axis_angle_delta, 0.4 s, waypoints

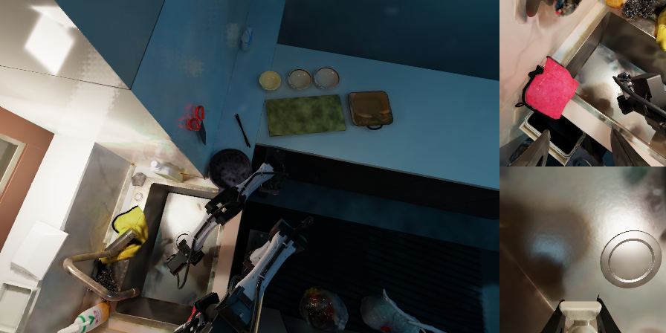R 295 261 -105, 11 19 -98, 87 -49 0, 27. L 147 380 259, 47 33 -82, 59 -81 1, 57. Camera 55 106 1088, 6 -26 -96, -98 -21 0

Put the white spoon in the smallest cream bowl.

right position: 0.2 -0.3 2.9; rotation: 0.84 -0.39 -0.38 1.2; gripper: 0.0
left position: 0.0 0.0 0.0; rotation: -0.78 0.42 -0.46 0.1; gripper: 5.8
